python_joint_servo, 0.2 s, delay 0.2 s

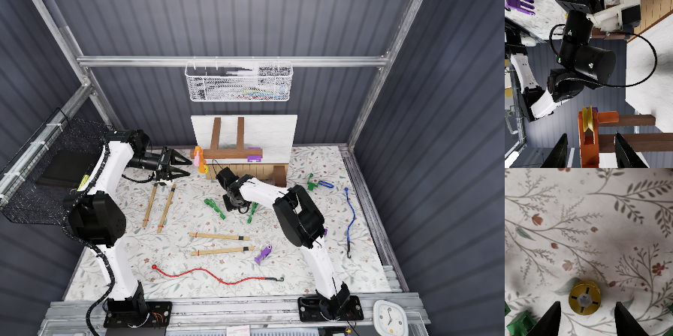R joints 41 127 95 -39 8 21, 390 4 28, 32 11 -94, 32 -95 0, 48. L joints 1 116 114 -92 73 -84, 375 151 288, 0 -95 -31, 100 -1 3, 40. Camera -131 -53 891, 64 -2 -77, -2 -100 0
right.servo_j([0.718, 2.213, 1.654, -0.684, 0.131, 0.367])
right.gripper.move(0.048)
left.servo_j([0.025, 2.017, 1.987, -1.612, 1.267, -1.464])
left.gripper.move(0.040)

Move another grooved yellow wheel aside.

right.servo_j([0.716, 2.249, 1.656, -0.652, 0.127, 0.364])
left.gripper.move(0.041)
